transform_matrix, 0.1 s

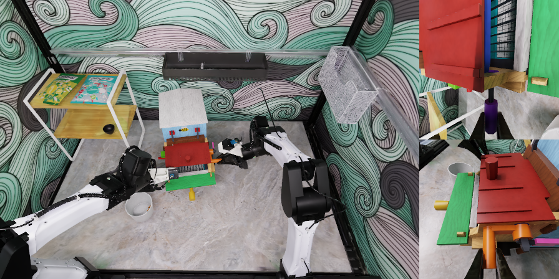R 384 -98 169, -3 88 -47, 97 14 20, 13. L 340 139 164, 71 -16 -68, -70 -11 -71, 13. Camera -124 -68 885, 65 1 -76, 1 -100 0
right matrix: -0.241 0.970 -0.026 0.384 0.452 0.136 0.882 -0.098 0.859 0.201 -0.471 0.169; gripper: 0.013
left matrix: -0.040 -0.699 0.714 0.340 -0.982 -0.106 -0.159 0.139 0.187 -0.708 -0.681 0.164; gripper: 0.013

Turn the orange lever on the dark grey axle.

right gripper: 0.000
left matrix: -0.044 -0.703 0.710 0.340 -0.981 -0.103 -0.162 0.136 0.188 -0.704 -0.685 0.162; gripper: 0.000
